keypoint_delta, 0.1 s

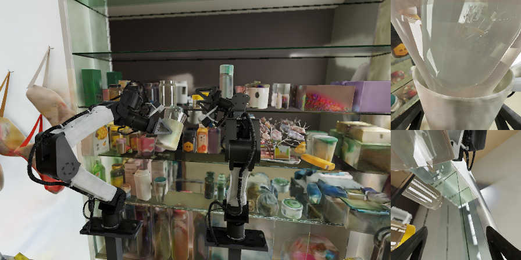R 15 51 874, -91 -29 29, -7 -60 -80, 82. L -125 198 845, 85 43 31, 46 -32 -83, 91. Camera 637, 0 21 98, 100 0 0

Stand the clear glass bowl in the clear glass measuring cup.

R503501500502495499524470534 L495497500489491577474453540
